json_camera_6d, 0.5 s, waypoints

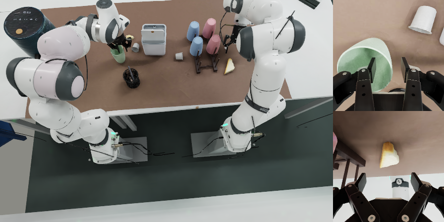R 404 -343 1167, -10 87 48, 99 14 -5, 87. L -263 -366 1159, 1 29 96, 99 -13 2, 44. Camera 1098, -1 -29 -96
{"right": {"position": [0.404, -0.343, 1.167], "rotation": [0.109, -0.469, 0.877, 0.989, 0.138, -0.049], "gripper": 0.087}, "left": {"position": [-0.263, -0.366, 1.159], "rotation": [-0.128, -0.950, 0.285, 0.992, -0.126, 0.024], "gripper": 0.044}}

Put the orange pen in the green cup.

{"right": {"position": [0.404, -0.343, 1.167], "rotation": [0.108, -0.468, 0.877, 0.989, 0.138, -0.048], "gripper": 0.088}, "left": {"position": [-0.262, -0.368, 1.132], "rotation": [-0.133, -0.947, 0.292, 0.991, -0.130, 0.029], "gripper": 0.044}}
